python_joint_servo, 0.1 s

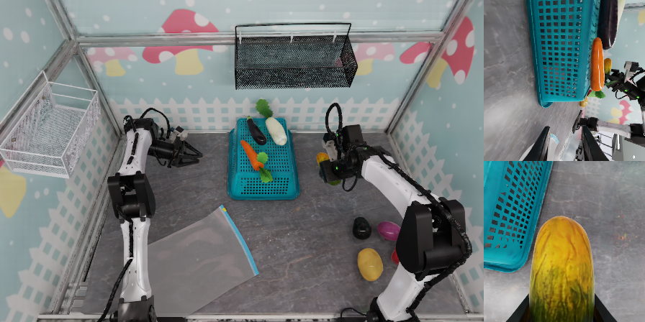R joints 8 102 82 -40 -2 -5, 438 -234 130, 47 10 -88, 24 -97 2, 47. L joints 6 155 152 -94 65 9, 505 206 125, 4 -90 -42, 2 -42 91, 31. Camera -121 48 887, 63 0 -78, 0 -100 0
right.servo_j([0.147, 1.785, 1.431, -0.704, -0.035, -0.090])
right.gripper.move(0.047)
left.servo_j([0.105, 2.710, 2.653, -1.639, 1.132, 0.154])
left.gripper.move(0.031)

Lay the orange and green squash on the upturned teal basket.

right.servo_j([0.235, 1.863, 1.597, -0.799, -0.022, -0.047])
right.gripper.move(0.041)
